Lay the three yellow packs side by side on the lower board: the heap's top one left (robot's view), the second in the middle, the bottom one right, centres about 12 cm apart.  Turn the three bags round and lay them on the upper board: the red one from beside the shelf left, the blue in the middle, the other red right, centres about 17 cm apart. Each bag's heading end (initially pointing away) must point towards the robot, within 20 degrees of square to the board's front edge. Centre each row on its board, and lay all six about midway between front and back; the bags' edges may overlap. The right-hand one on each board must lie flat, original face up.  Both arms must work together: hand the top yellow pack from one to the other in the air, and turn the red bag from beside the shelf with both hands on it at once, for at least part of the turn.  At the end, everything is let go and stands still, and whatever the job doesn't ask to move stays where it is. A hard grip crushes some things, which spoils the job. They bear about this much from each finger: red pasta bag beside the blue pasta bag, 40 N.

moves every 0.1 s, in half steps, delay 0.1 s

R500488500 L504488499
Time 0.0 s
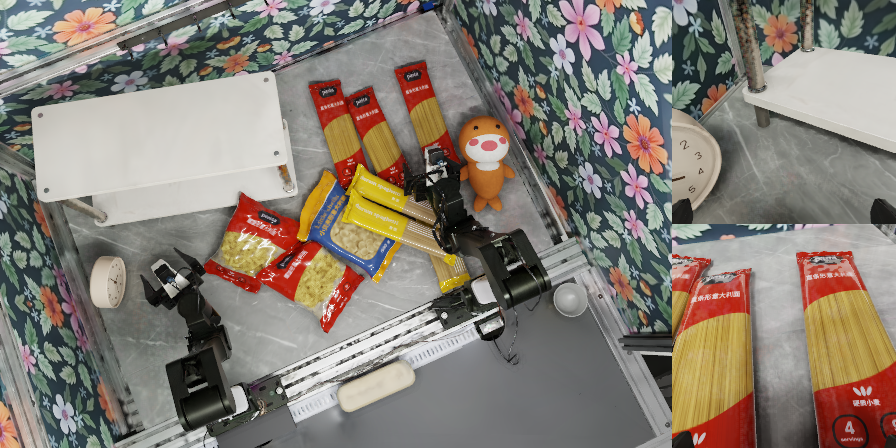C579 R556864357474547585596506526095 L400853295434521572575507566095

R498476498 L506478499500502500500
R495442497500496498500 L518452497500508500500
R494408499500494498500 L529430494500512500500
R484392493495488495500 L557428489492524500500
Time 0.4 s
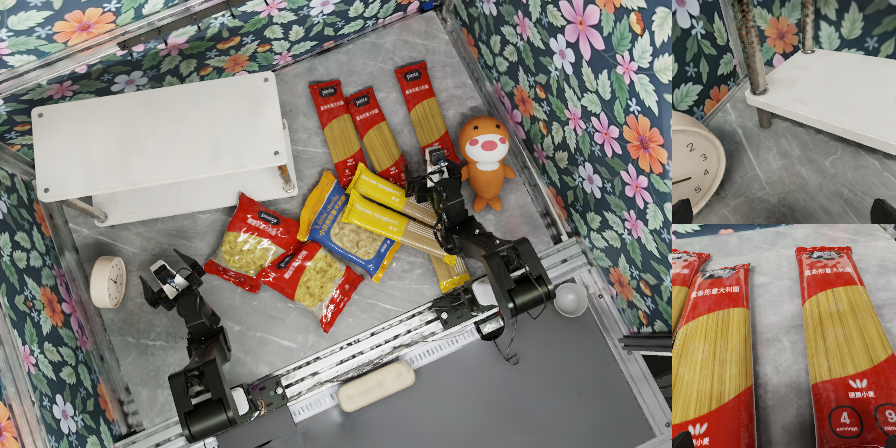C579 R557861356475548584596505526095 L400849294434521572575507566095

R482402481486480489500 L581444487483534495500
R477450456469470477500 L606474480470544493500
R473486436456462472500 L621498475464550493500
R471512422449456467500 L631516471458556492500
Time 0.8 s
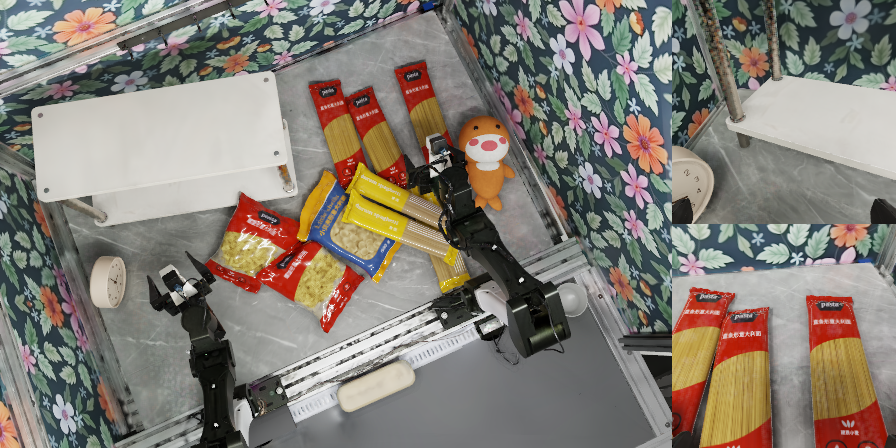C579 R554842356470549582594502533095 L412835291446521582584507553095

R465516415447450465500 L634520466456556492500
R464512409448448465500 L633516462456556492500
R464508409451446467500 L635510460458556494500
R466512407448446465500 L632506454460556495500
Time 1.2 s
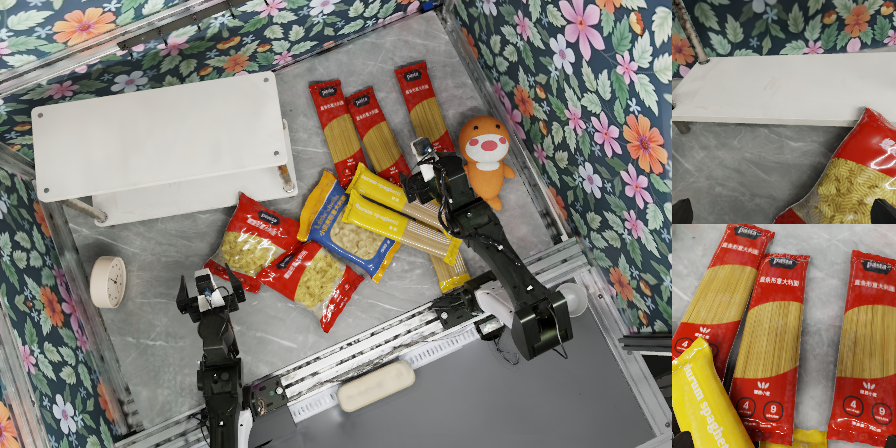C579 R550841347465571561586497552095 L434834286473535590596510525095

R470514406448448465500 L629502453462554495500
R471522404448448465500 L627492451465552497500
R473528403449448467500 L623484450467550496500
R477544403447450467491 L619476451468548494500
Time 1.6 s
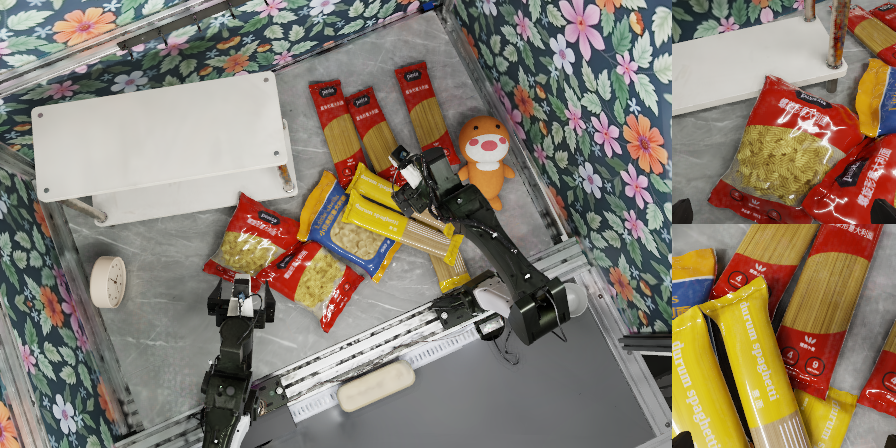C579 R544842337467588535570498572095 L456832280501550587599511492095

R480552404449450467491 L615472451468546494500
R480554408452452471489 L609470455470542492500
R481550414454454472493 L604468456472540491500
R486536429461462479495 L582474462478532492500
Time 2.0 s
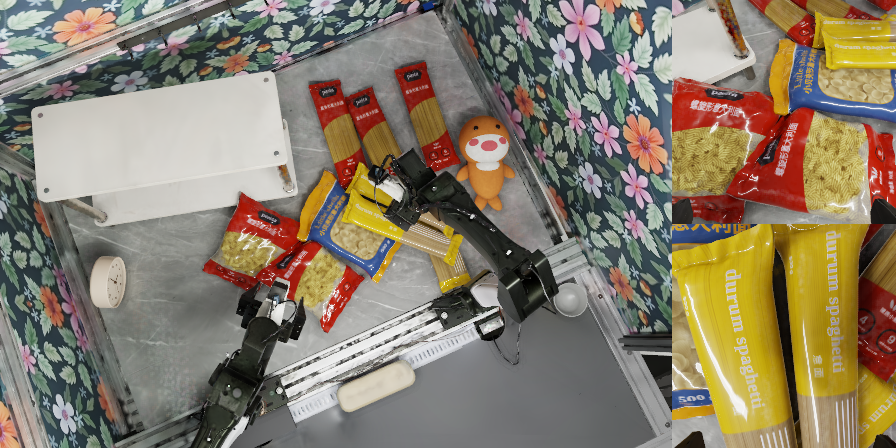C579 R540851326478597507551506586082 L475827274525561575593506464095

R488524439466470484500 L565476469482526493500
R496508456476480490500 L537484479489514494500
R498498466483488495500 L518486486493506495500
R501492473487492498500 L506486491497502494500
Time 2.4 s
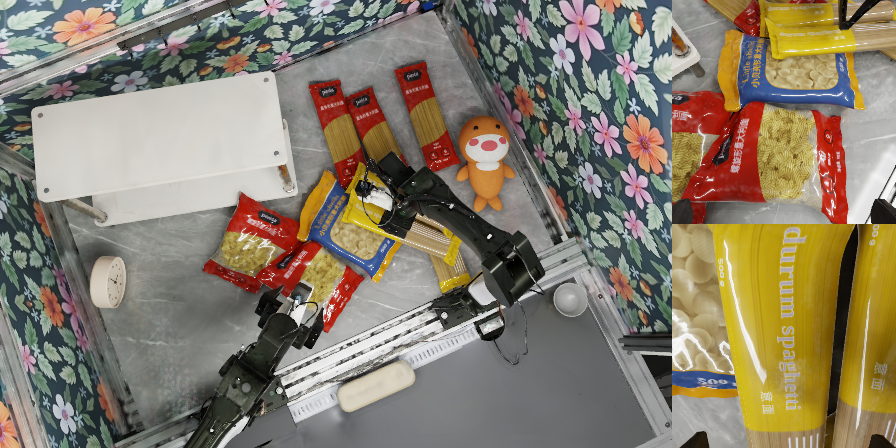C579 R538856321487599492541512591079 L485826271535568565588501452095

R502492477490494500500 L505484493
R500492478490494500500 L505482495
R500492478490496500500 L506480497
R500492478490496500500 L506480499501500494500
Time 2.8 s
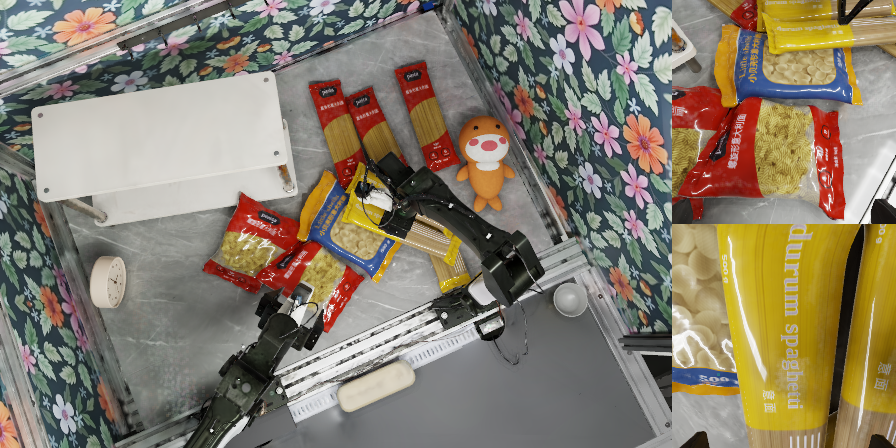C579 R538856320487599492540513591079 L485826270535569564587501451095

R500492478490496500500 L506480499501500494500
R500492478490496500500 L506482499
R500492478490496500500 L506482499
R500492478490496500500 L506482499
R501492482492496500500 L506482499
R500492488494498499500 L506482499
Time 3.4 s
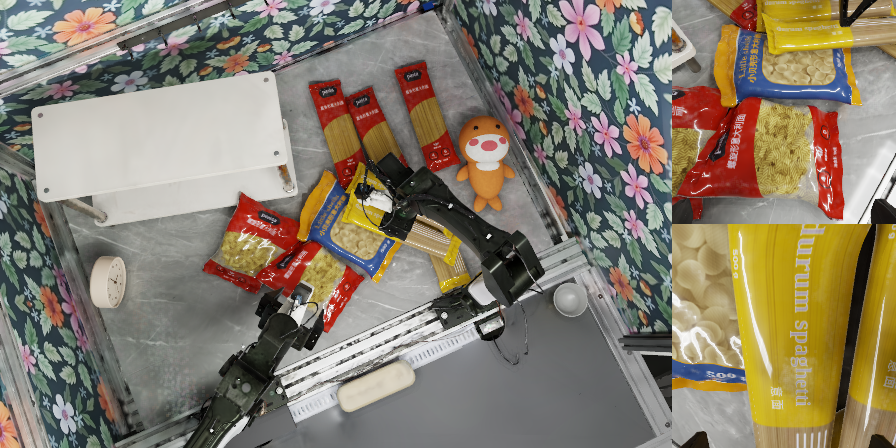C579 R538856319488599489539515591079 L485826270535569563588500452095

R501496494 L504484499
R501498496 L504492497
L502498498
hold
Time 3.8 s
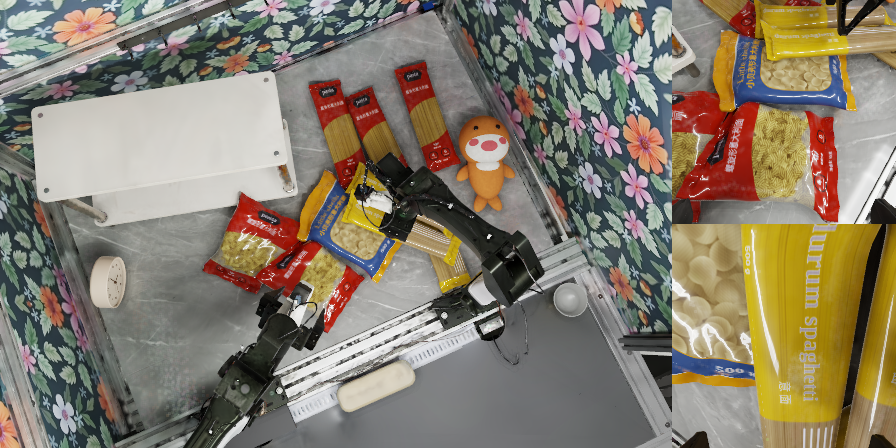C579 R538855318488599488538516591079 L486824270536568564588499452095

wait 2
R500508498
R498516498
R498534498
R497554496
R501576496
R499586496
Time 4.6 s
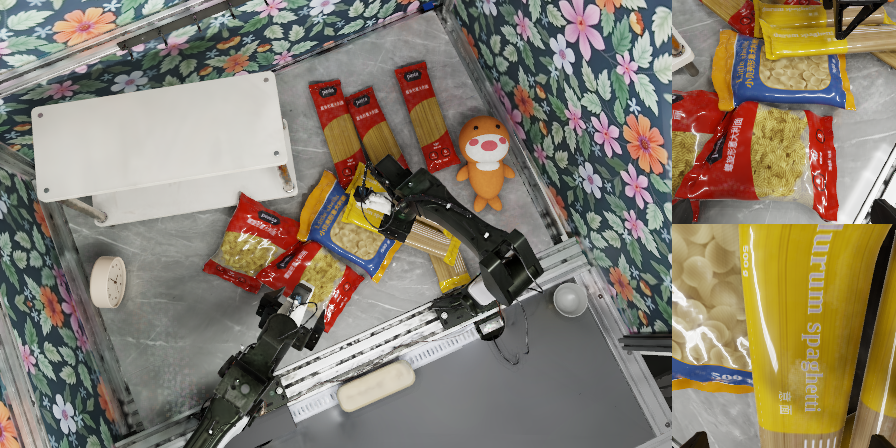C579 R538859317488598487538517591079 L486824270536568564587499452095

R498580500
R495572505
R493554507
R496544503
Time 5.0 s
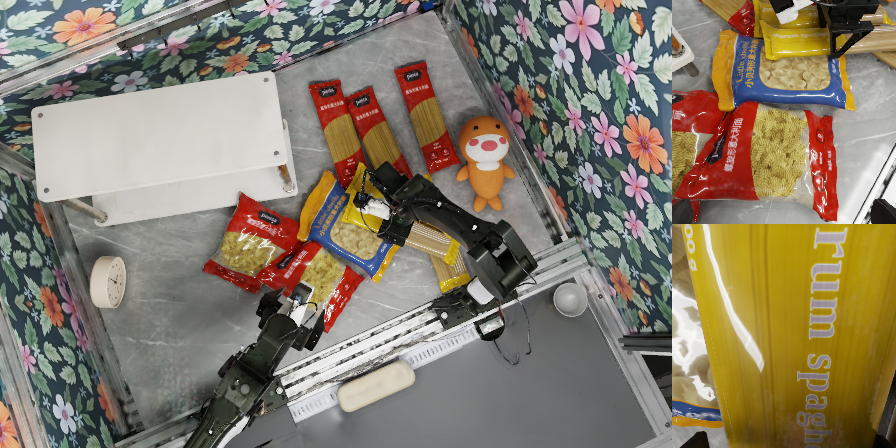C579 R538869317489598486538517591079 L486824270536568564587499452095

R500530500
R502522502
R504520501500502500466
R506520501500502498466
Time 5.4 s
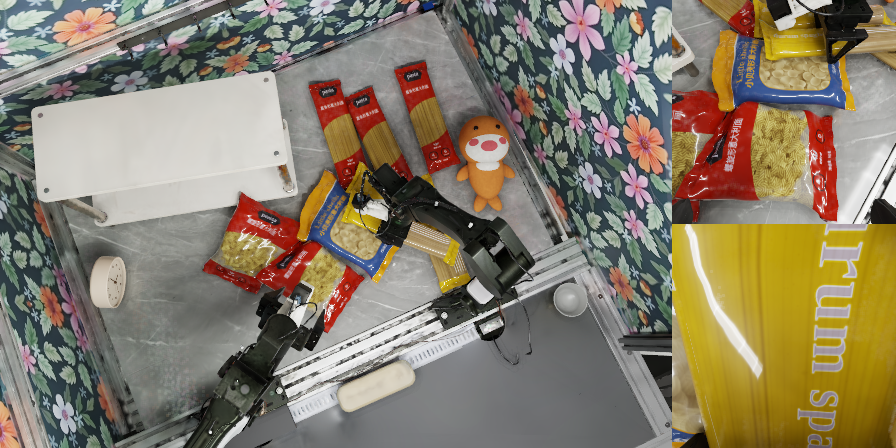C579 R537872317487598487537517591073 L486824270536568564587499452095

R507518495498502498479
R507518495498502498480
R507508495498502498481
R505500495498502498481
R506476497
R504452499
R501422504
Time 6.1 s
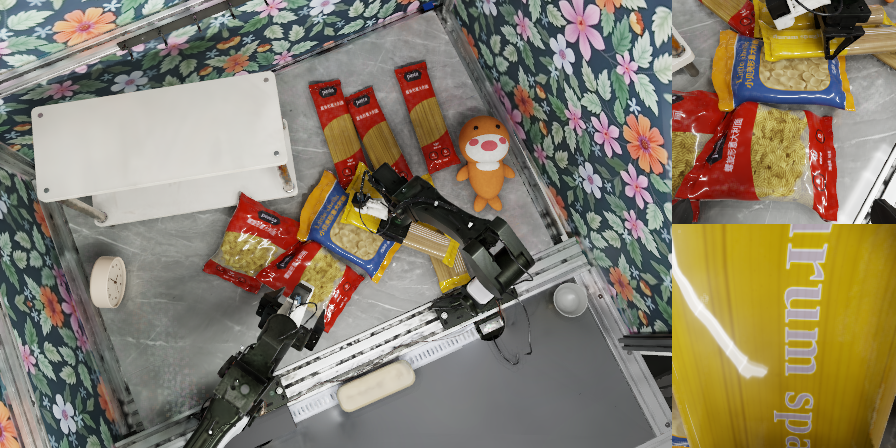C579 R537871318488598487537516591065 L486824270536568564587499452095

R499398506
R493392505502512502490
R492394500502520502490
R487410486500538498490
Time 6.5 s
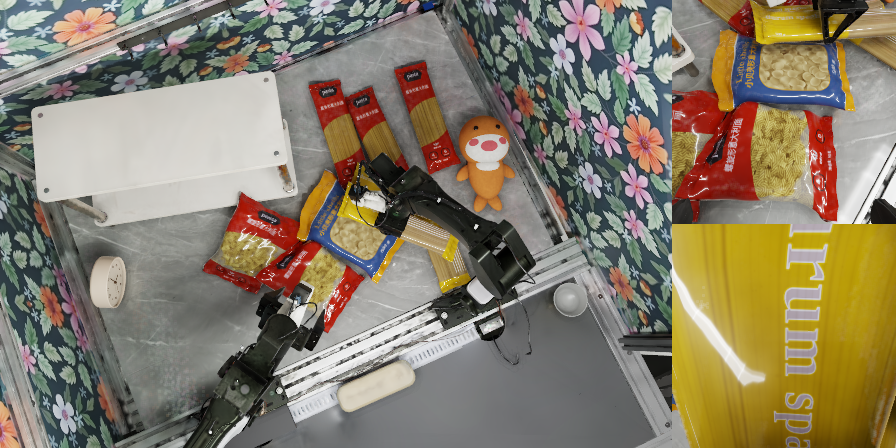C579 R535860320488598487538517591065 L486824270536568564587499452095

R481426475497550494490
R472436473497564493490
R470438479498572492490
R469440486500578492490
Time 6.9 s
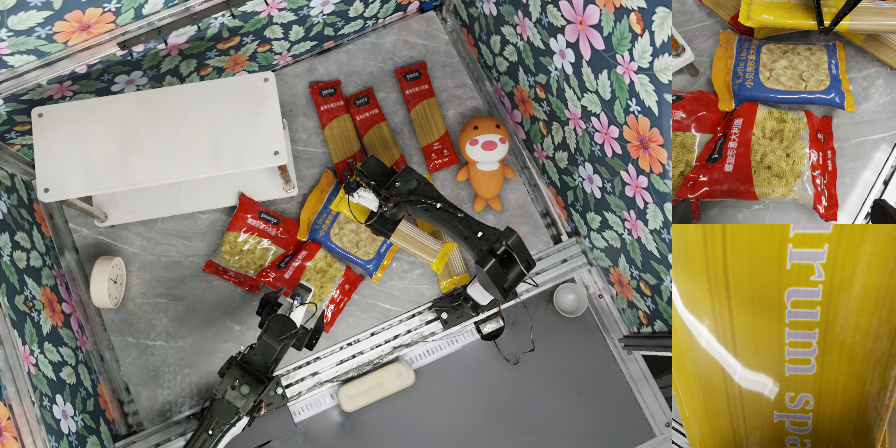C579 R530851316488598487555517581065 L486824270536568564587499452095

R468444490502582491490
R468450490502582489490
R465456488500582490490
R467464488500584490490
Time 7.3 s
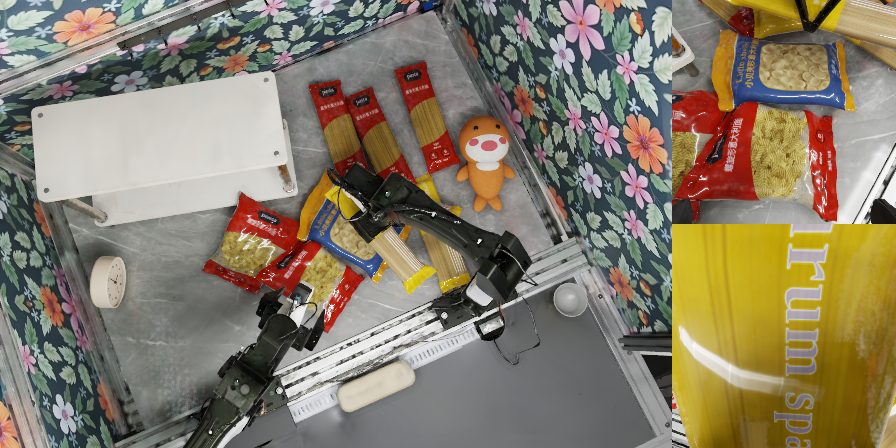C579 R523843313488599491580515559065 L486824270536568564587499452095

R467470488500584490490
R469478486502584489490
R468484484502584491490
R468490482502584491490
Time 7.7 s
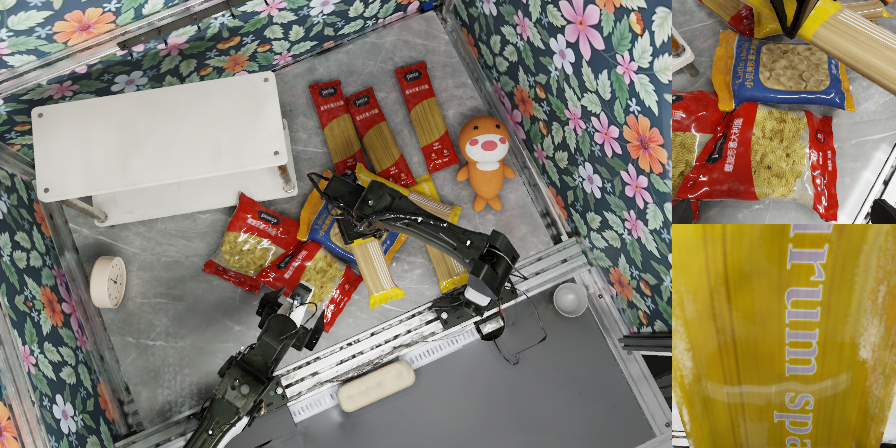C579 R516841309492599494596509528065 L486824270536568564587499452095

R468492482505584493490
R464490484505584493490
R464490484505584495490
R465488486505580495490
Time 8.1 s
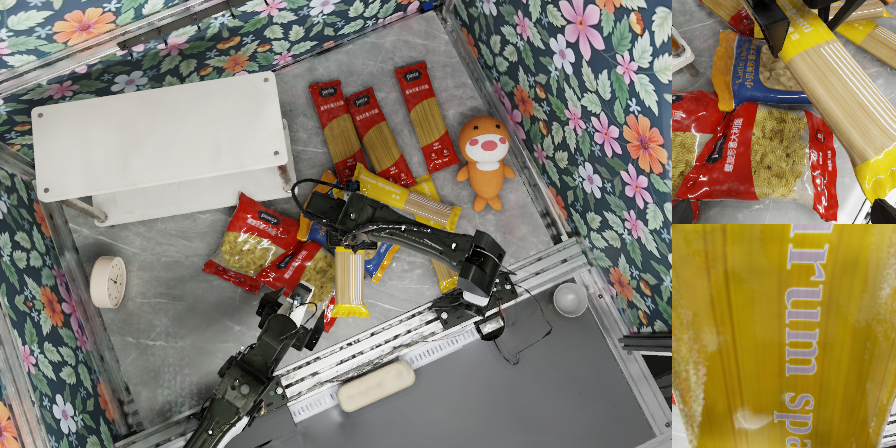C579 R509842303497600495600503493065 L486824270536568564587499452095

R469488486506576497490
R476488490506566497490
R483488495506556497490
R490486502508540498490
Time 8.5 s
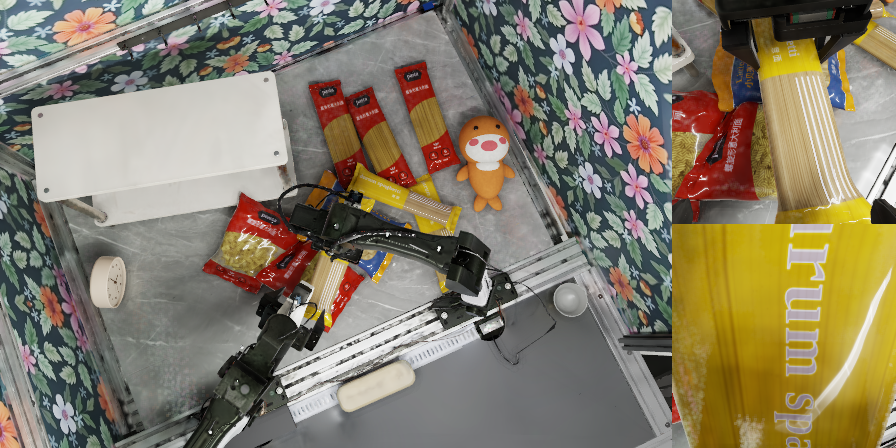C579 R503843299499600496593500462065 L486824270536568564587499452095

R498484509508526500490
R500484510509516502490
R500482512507510503490
R500482512507508503490
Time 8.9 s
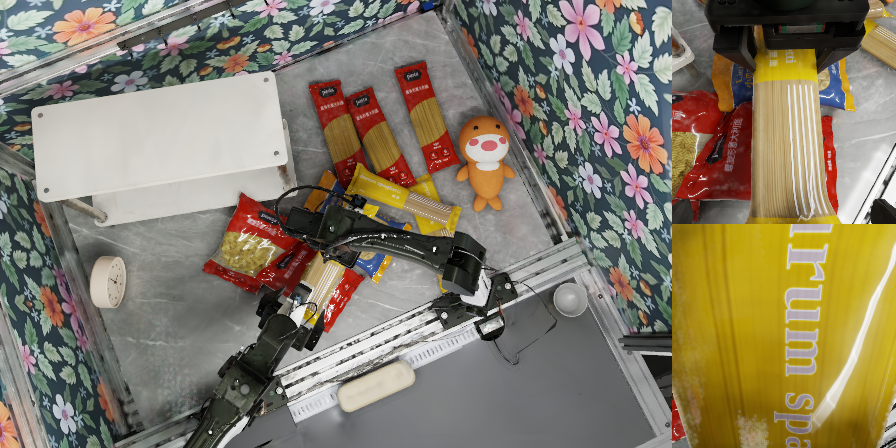C579 R503843299500600497588499452065 L486824270536568564587499452095

R500482512507506503490
R500482512507506503490
R498484513507506503490
R498484513507506503490
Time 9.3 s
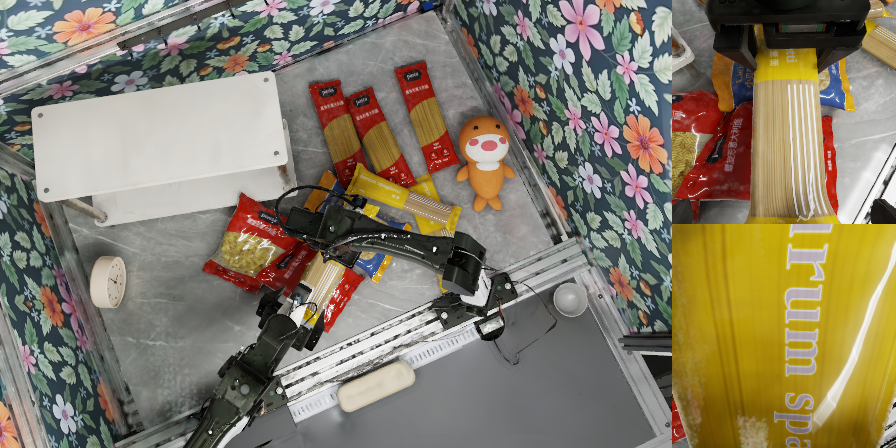C579 R503843299500600497587498451065 L486824270536568564587499451095

R498484513507506505490
R498484513507504505490
R498484513507504503490
R498484513507504503490
R498484513507504503490
R498484513507504505490
R500484512507504505490
R500486510507504503490
R500486510507504503490
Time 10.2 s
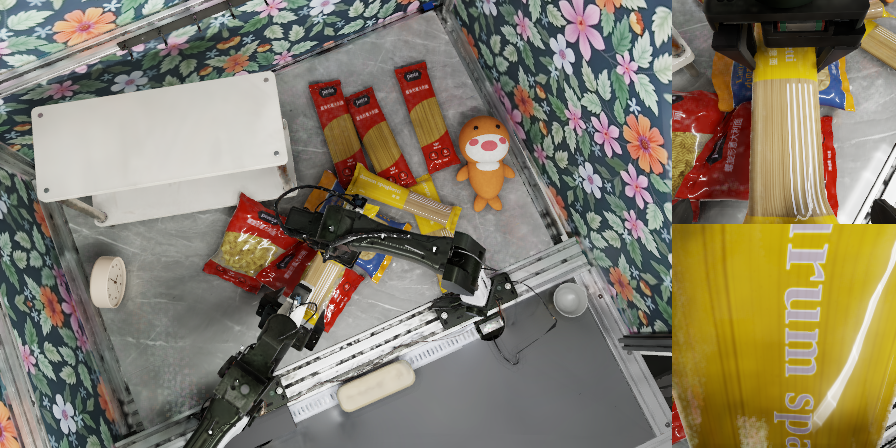C579 R503843299500600497587498451065 L486824270536568564587499451095

R500486510507504503490 L503510506498500500500
R500486508507504503490 L509518513494500501500
R500486508507504503490 L518542529490500502500
R500486508505504503490 L527558544488500502500
R500486508505504505490 L526550540492500500500
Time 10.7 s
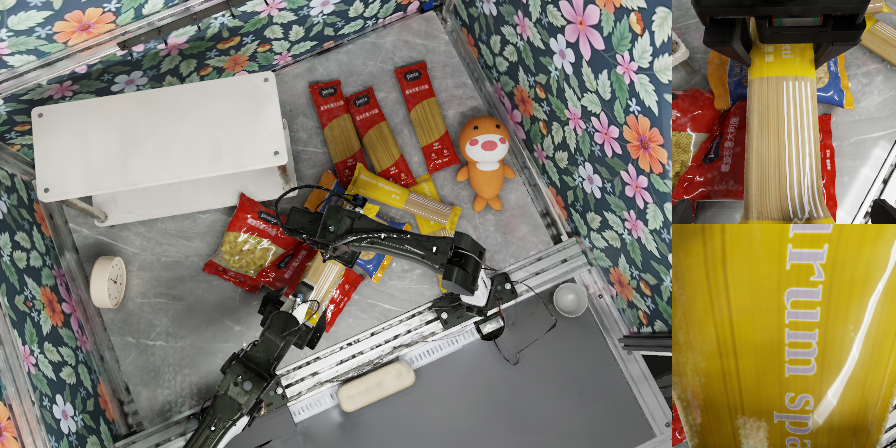C579 R503843299500600498587498451065 L487826271536570561587498451095

R500486508505504505490 L522556543
R500486508505504503490 L520556541
R500486508505504503490 L520552539500498498500
R499486506505504505490 L517552537
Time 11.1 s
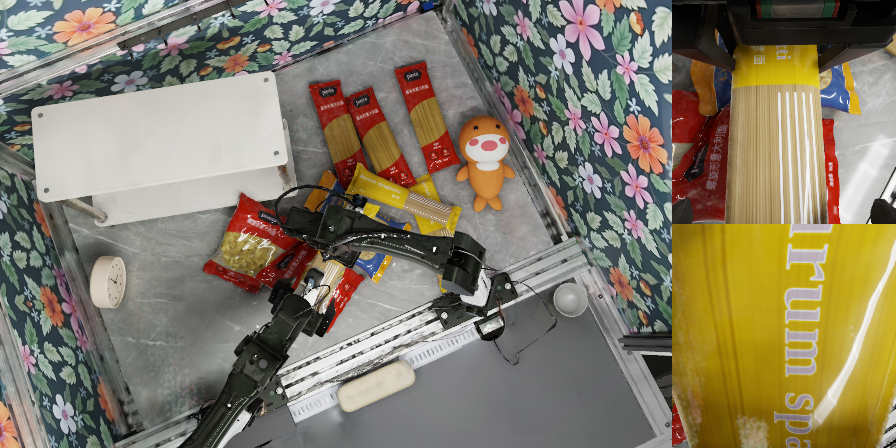C579 R503843299500600498587498451065 L491834277536573558587497450095

R500486508505504505490 L515542536
R500486508505504503490 L512538528
R500486508505504503490 L503532518
R500486508505504505490 L500522510
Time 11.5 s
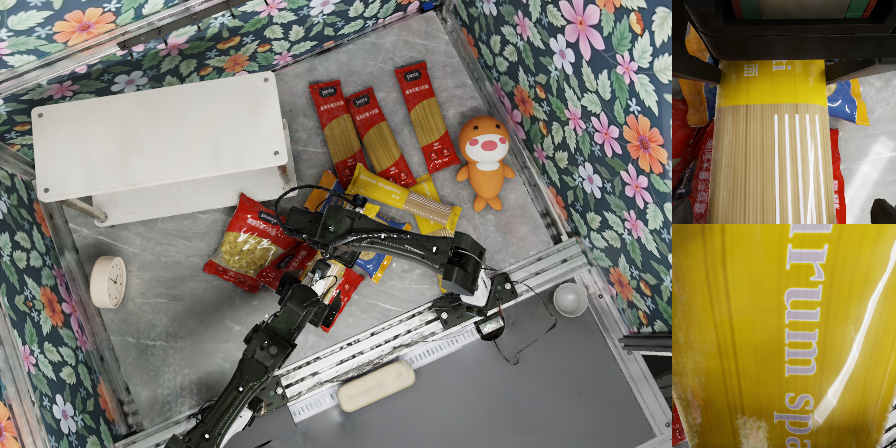C579 R503842299500600498587498451065 L494839281536573558587496450095

R500488508505504505490 L497518507
R500488508505504503490 L494520503
R500488508505504503490 L494522503498498500460
R500488508505504503490 L494524501498498500460
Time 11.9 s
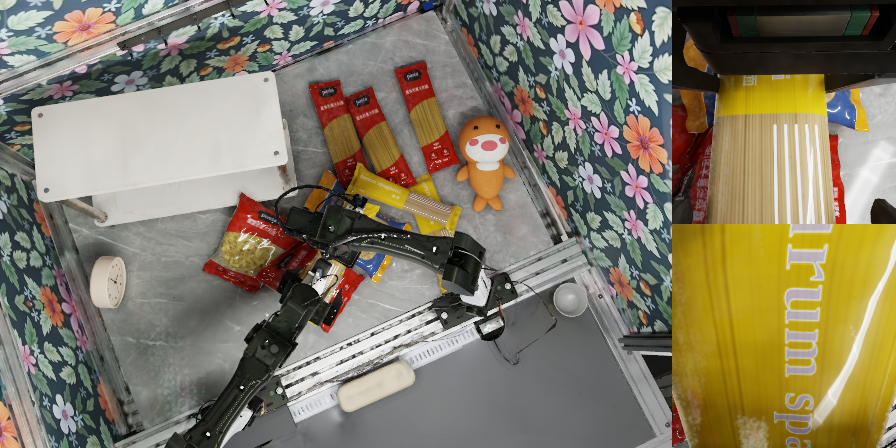C579 R503842299500600498587498451065 L495839282537572559587496450086

R500486508505504505490 L492524502498498500469
R496488509505504507490 L496524499496498501481
R494488509505504505490 L494524499496498503482
R494488509505504505490 L494522499496498503482
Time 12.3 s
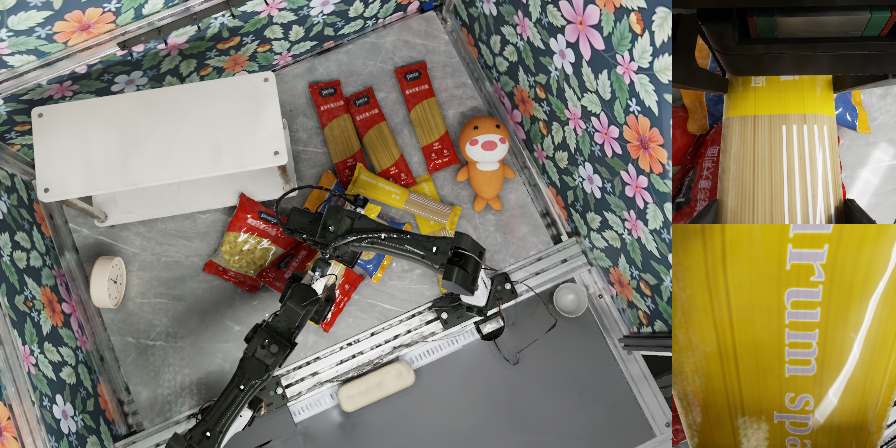C579 R504842299502600497587497451065 L495839283537571560587496451065

R494488509505504505490 L494514499
R494488509505504507490 L494504499
R494488509505504507490 L494490499
R494488509505504505490 L494476499
R496488509507504505490 L496478499
R498490513509504504490 L498482502
R501496514509504502490 L499488504
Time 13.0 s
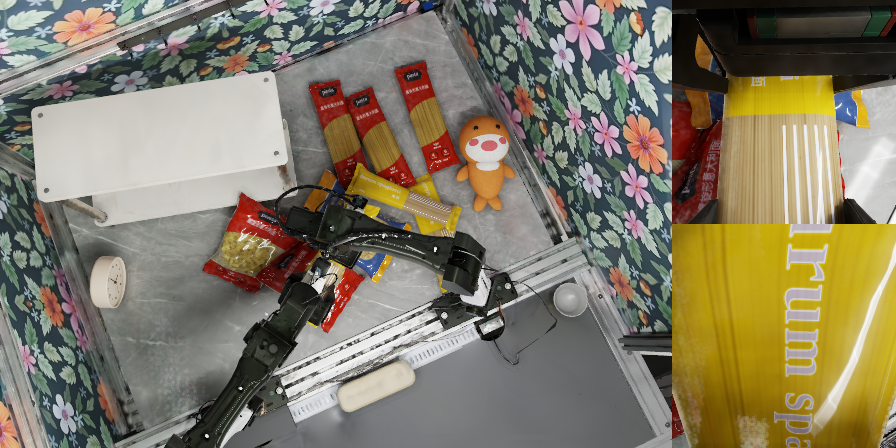C579 R503841298500600495587498451065 L494837282535573558587497451064

R501496516511504502490 L499488506
R501496516511504502490 L500490508
R501496516511504502490 L500488508
R501496516511504502490 L500490508
R503496516511504502490 L500490508
R501496518511504502490 L500490508
R501496516511504502490 L500490508
R503496516511504502490 L502490508
R503496516511504502490 L502488508
R503496516511504502490 L501490506
R503496518511504502490 L501490506
R503496518511504502490 L502490508
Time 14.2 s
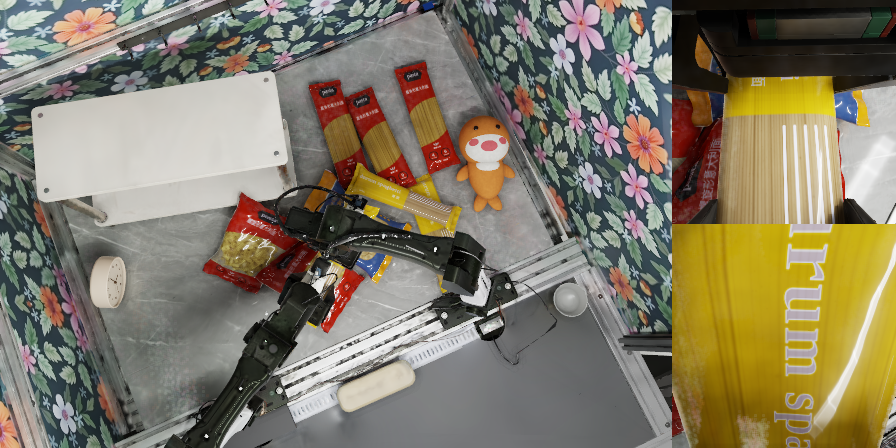C579 R502841298500600495587498451065 L494837282535574558587497451064

R503496516511504502490 L502490508
R503496516510504500490 L501490506
R503496516510504500490 L501490506
R503496516510504500490 L501490506
R503496516509504502490 L503490506
R503496516508504500490 L501490506
R503496516508504500490 L501490506
R503496514508504500490 L503490506
R503496514508502500490 L503490506
R503496514508502500490 L503490506
R503498514508502500530 L504482511507500495490
R503498514508502500530 L507474517511500494490
R503490507507502503522 L511462524517500493490
R505486495498498502500 L518440541528500488490
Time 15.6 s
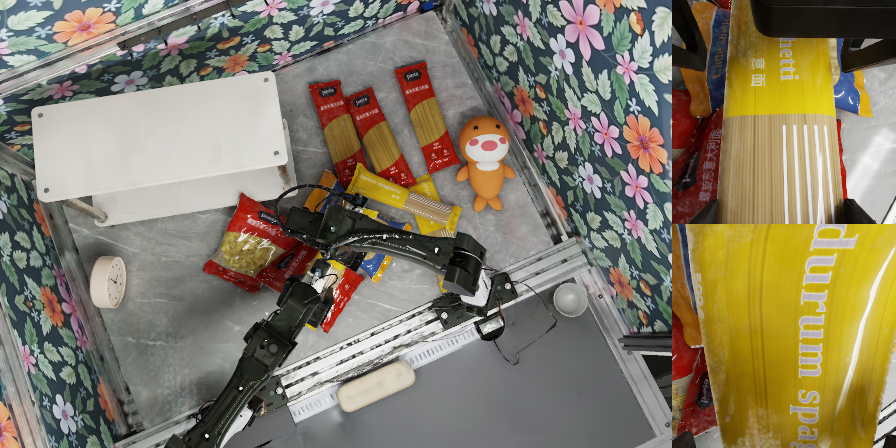C579 R502841300499600500586502450093 L493839280533577555587497451064

R510474486493494505500 L506436544532496486490
R511464482491490508500 L496438542532492486490
R520462486489478508500 L462440538534480487490
R529464490487466507500 L433444533538470487490
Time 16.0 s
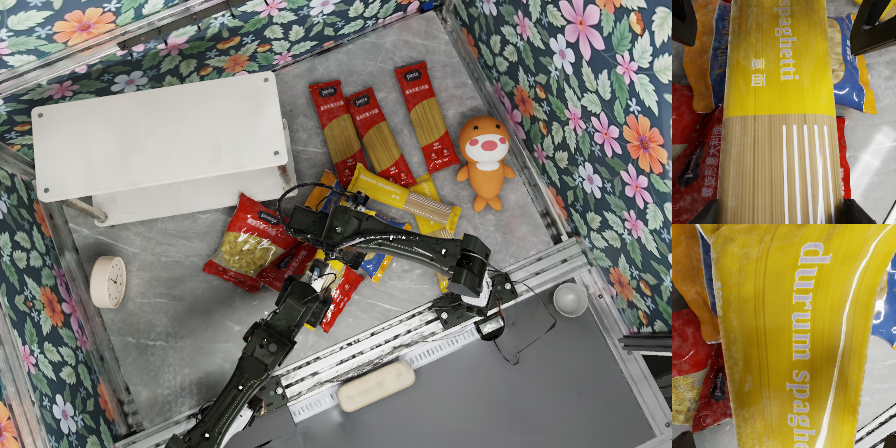C579 R502836301494600503586507450093 L492839280532577555588497452064

R542486504486450503500 L397454524539458490490
R549504521487440498500 L372464523537448493490
R555522530489430494500 L363466526536448495490
R557534530490422492500 L359470527532452496490
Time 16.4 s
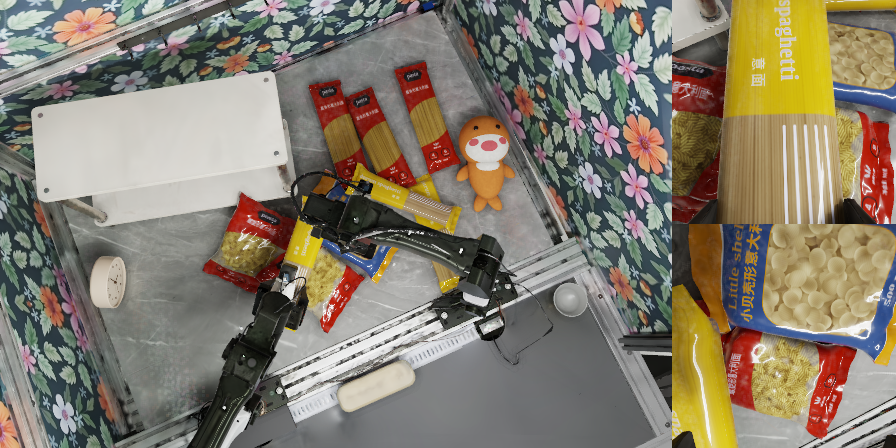C579 R507832305490599502593510466093 L475838280522572566596499470064

R556538528490418492496 L361470531530462498490
R554534528491416494500 L366472534527474501490
R551530531491416498500 L375470538525486503490
R549530533491416498500 L382466543527496505490
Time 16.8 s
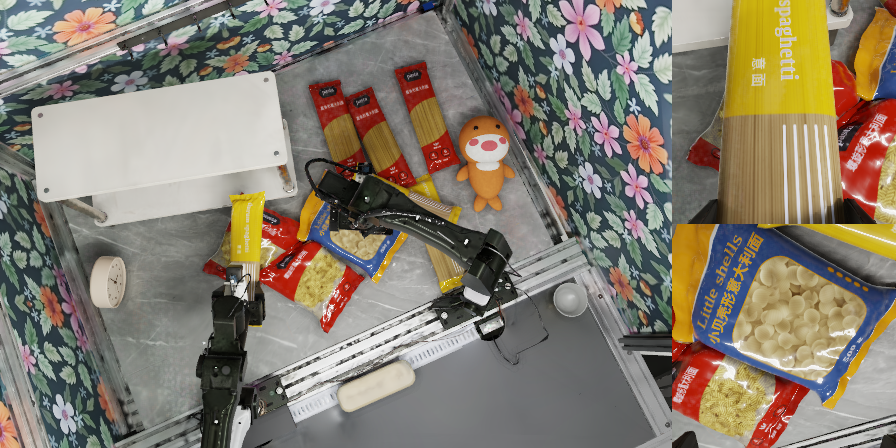C579 R516835313495600499600505497090 L449839281501570572600498500064

R549532533489416498500 L385464551528504507490
R547532534489416498500 L385456559532508508490
R547534534490416500495 L382444565535510512490
R547536532490416500495 L377426572540510517490
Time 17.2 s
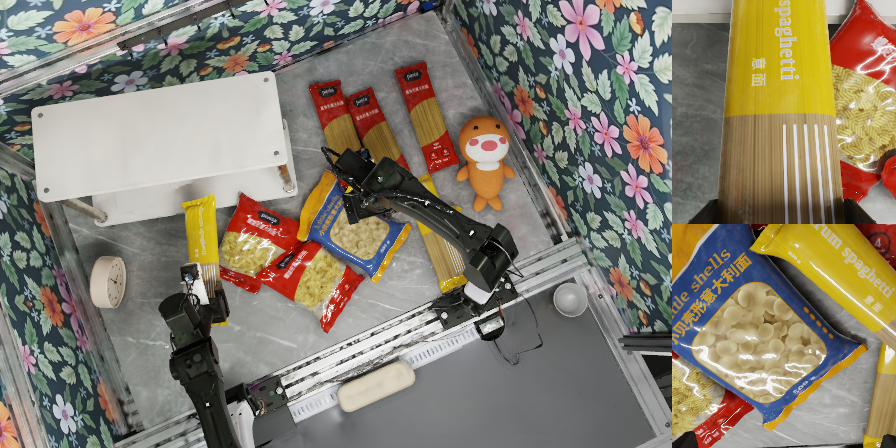C579 R525838322498600498595503530089 L427845280495574567599494514064

R547538534491416498500 L370412578545510522490
R547536534491416498500 L362412579545510524490
R545544534491416498500 L370420586541510525490
R545552534491416498500 L379430590537510525490
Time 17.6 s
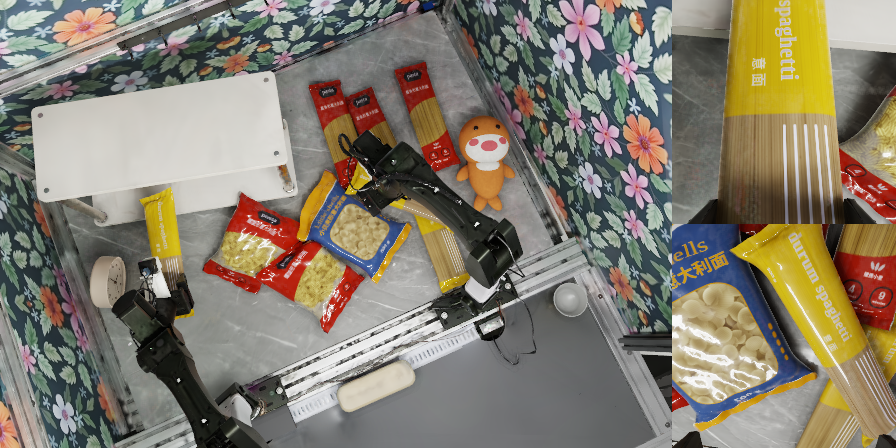C579 R533840330499600498580501560086 L406845285491572568597492521064

R535570526489420496500 L408438613535512524490
R524584520489422496500 L426442632533514522490
R512590508489434498500 L444444655533514522490
R504594501489444498500 L455446669533512522490
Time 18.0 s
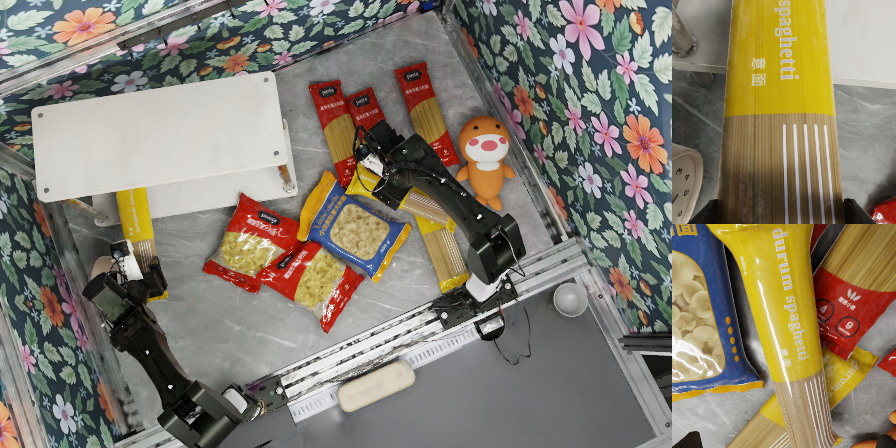C579 R540846337502600500556499583086 L392847296489571569597493522064

R500572498488462500500 L462448672533508522490
R495550495488474500500 L459450667530504521490
R497536493488484500500 L456456643528500519490
R499534486486488501500 L456462622526500519490
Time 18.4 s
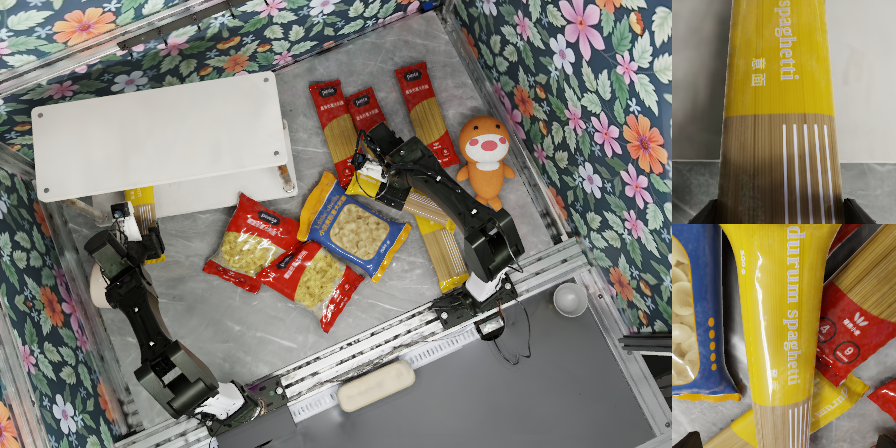C579 R540852339503600502541497591086 L389852318492571570598494517064

R501534484484492499500 L464474590524500518490
R502534481484492499500 L471484571519500515490
R504534479482494499500 L478488555517500515490
R504534479482494499500 L479488551517502513490
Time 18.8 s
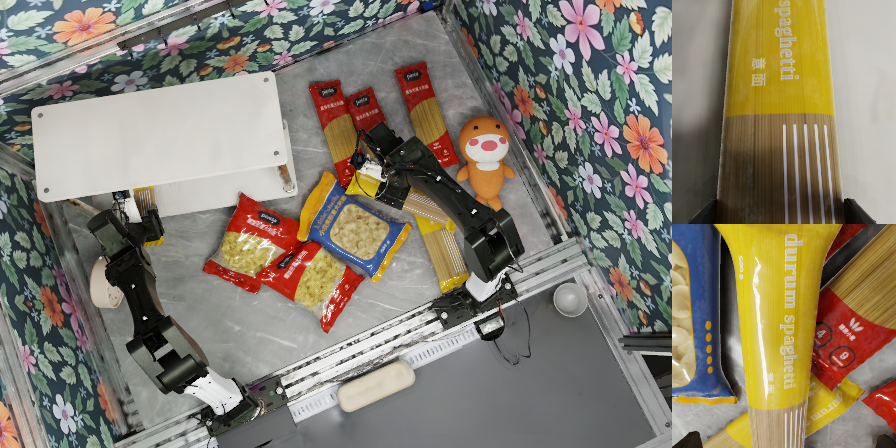C579 R539852339502600503540496592086 L386858328491572569598495518064

R504534479482494499500 L484492542514502511490
R504534479482494499500 L485500538512502510490
R504534477482494499500 L488498531512502510490
R504534477482494499500 L490498524510502508490
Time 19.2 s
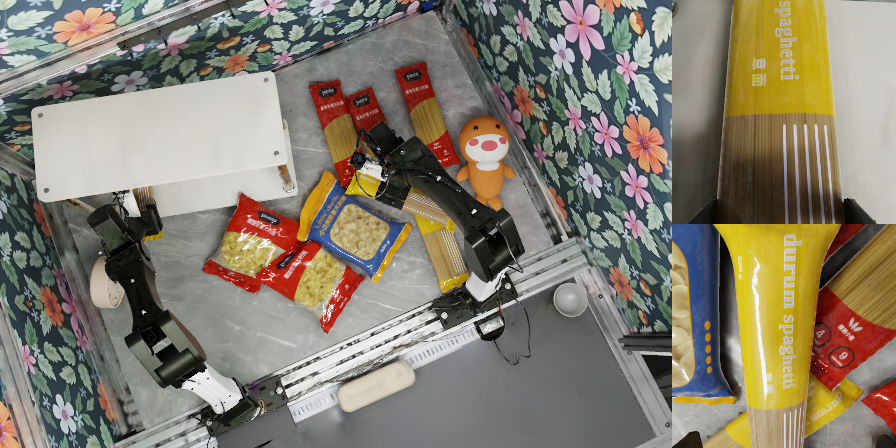C579 R540852340502600503540496592086 L385858331490571570598496518064

R504534477482494499500 L494498520510502508490
R504534477482494499500 L494498520510502508490
R504534477482494499500 L494500520510502508490
R502530479484494499500 L494500520507502507490
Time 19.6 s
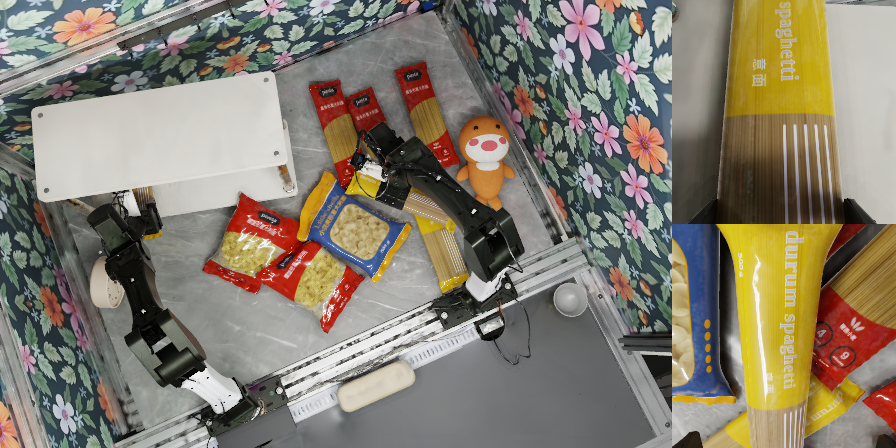C579 R540853339503600502539497592086 L385858331490570570598496518064

R499520484488496500500 L494500520507502507490
R496508491492498502500 L493498518507502507490
R497502493 L493500518507502507490
R498502492 L495500517507502507490
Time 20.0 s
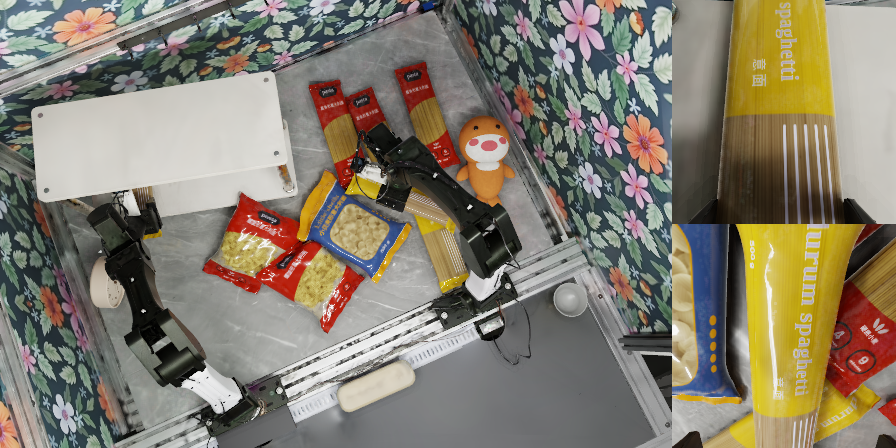C579 R540856338504600497538501593086 L385858332490570571598497518064

R499502494 L495500517507502507490
R499502494 L495498517507502507490
R499502494 L495500517507502507490
R499502494 L495498517507502507490
R499502494 L495500517507502507490
R499502494 L495500517507502507490
R499500494 L495498517507502507490
R501500496 L495500517507502507490
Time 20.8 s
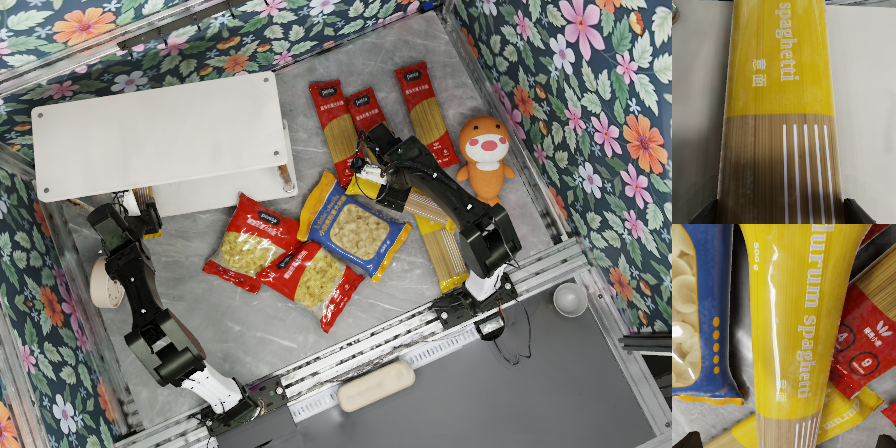C579 R540856337503600496538502593086 L385858332490570571598497518064

L495500517507502507490
L495500517507502507490
L495498517507502507490
L495500517507502507490
L495500515507502507490
L495500515507502507490
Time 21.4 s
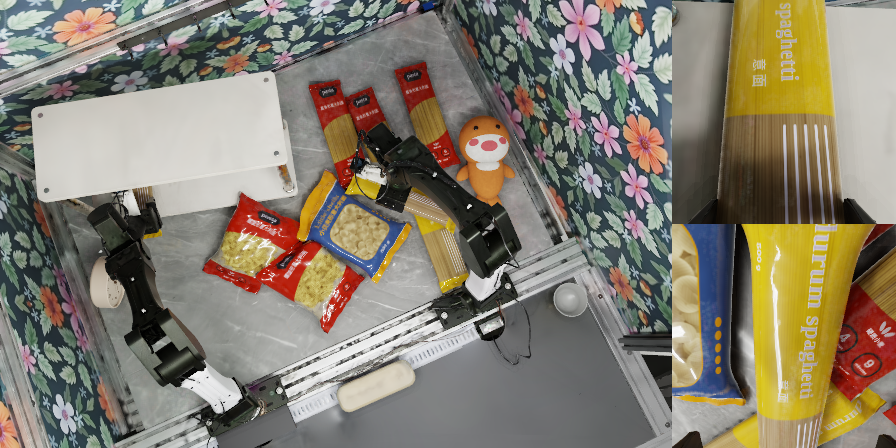C579 R540856337503600496537503593086 L385858332489570571598497518064

L494498513507502507490
L496500513507502507490
L496500513507502507490
R498506502 L496500513507502507529
R498512502 L496500513507502505529
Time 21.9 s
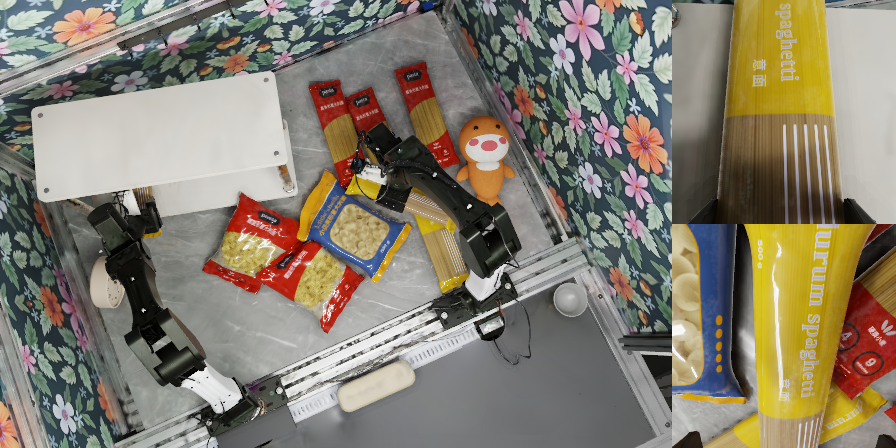C579 R540856337503600495537503593086 L384858332489569571598497518068

R499530504502502500500 L498502511505502505521
R501548504 L502512502
R501564506 L506514489
R498572511 L506512480
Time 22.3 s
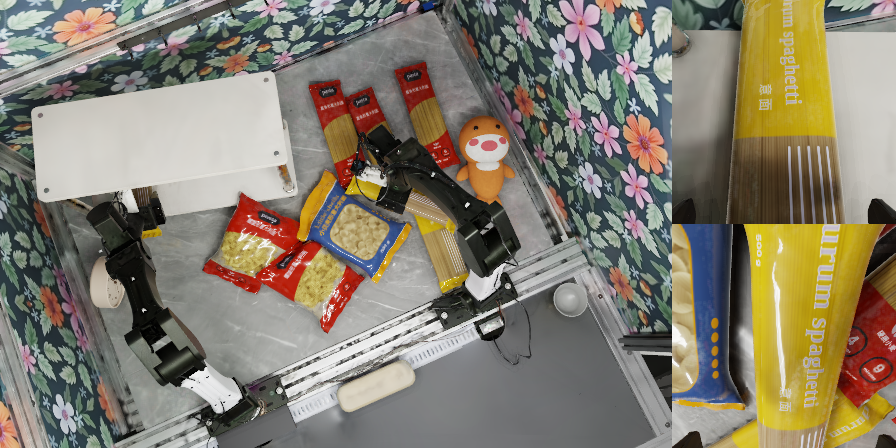C579 R541861336504600494538504593086 L383856334487566574598499518092

R496566513 L510502457
R494560513506502501500 L516490436493502497500
R492544514507502503500 L525476406493502497500
R492532514507502503500 L523456386
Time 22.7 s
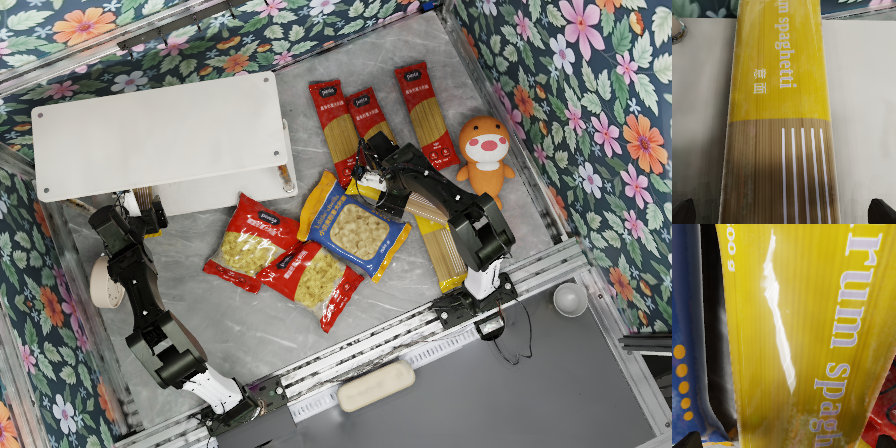C579 R541871336505600493538505592086 L385856331487567573598499518092

R494518509506502501500 L525456367
R497510507 L532466359493504497500
R499508504504502499460 L539482354491506496500
R500508502502502500460 L547490352491508494500
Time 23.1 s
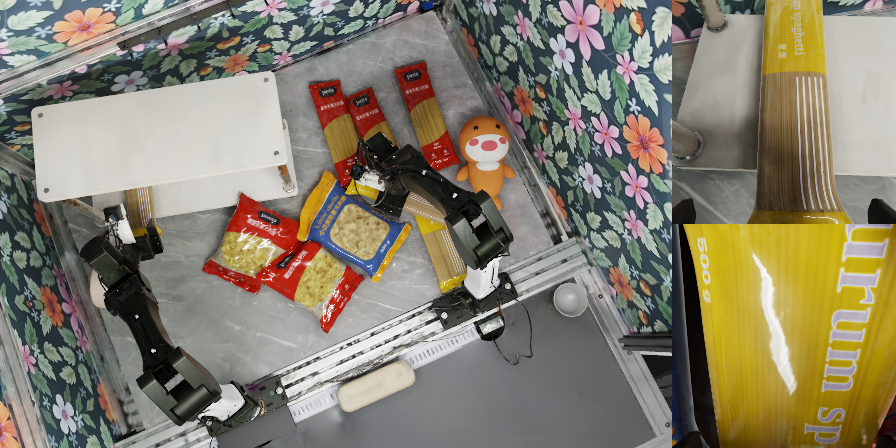C579 R540873337503600494538504592076 L385845313484564575598501520092

R502508502502502500472 L561496364490512492500
R502508498502502500482 L578498377490516490500
R502500500502502500482 L608504404490524490500
R500490500502502500482 L631510420490530488500
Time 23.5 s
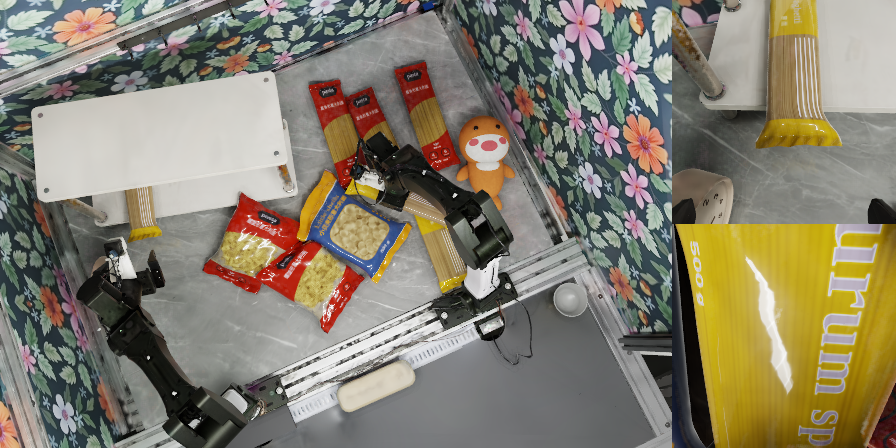C579 R540873338503600495538503592057 L390837294483564575598503519092

R500466502 L651516436490534488500
R499444504 L661518447488536488500
R495412507 L666520454487538486500
R492388512504504501490 L662522453485536487500
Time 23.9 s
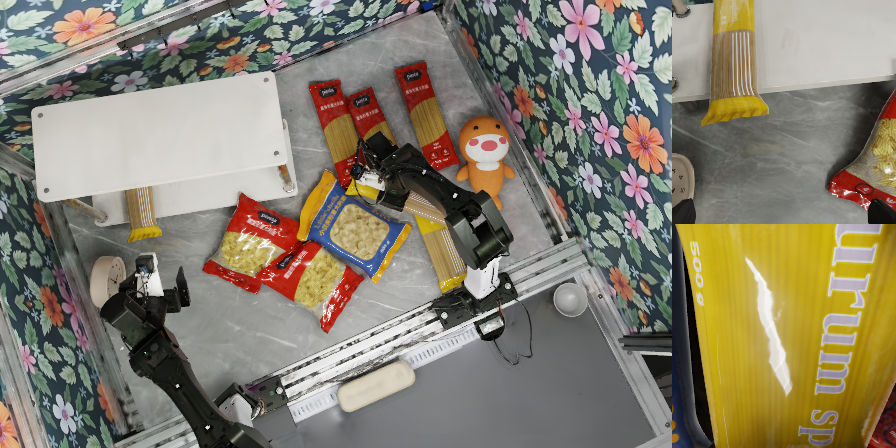C579 R540871337504600494538504592057 L410832287494563577600504505092

R487380505507512503490 L657526447485532487500
R486384492506520501490 L655528446483530487500
R482398469504536501490 L646530443481526487500
R473404456504550501490 L636530445480522490500
